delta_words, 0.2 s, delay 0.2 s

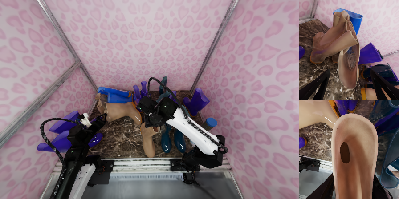R 9 515 239, -14 96 23, 98 10 19, 58. L -343 573 307, 19 22 96, 68 -73 3, 93. Camera 799, -1 77 64, 100 1 0

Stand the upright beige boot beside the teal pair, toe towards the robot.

R left 6 down 39 away 16 tipnear 2 cw 13 tipright 5 close 40 L right 0 open 1
